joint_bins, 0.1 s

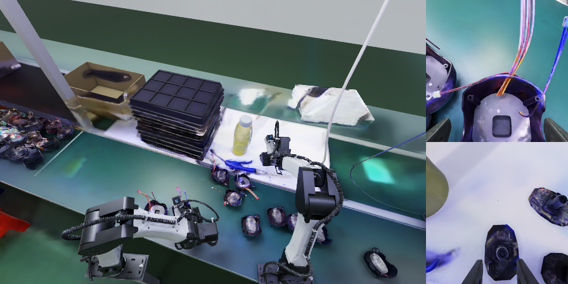R joints 0 115 73 -9 -8 -9, 505 -291 36, 62 13 -77, 20 -98 0, 33. L joints -74 102 52 -48 -48 -104, 190 98 26, 68 29 -67, 43 -90 4, 93. Camera -100 -23 844, 65 1 -76, 5 -100 3

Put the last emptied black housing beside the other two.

138 111 118 120 134 128 90 138 95 116 135 133 166 255
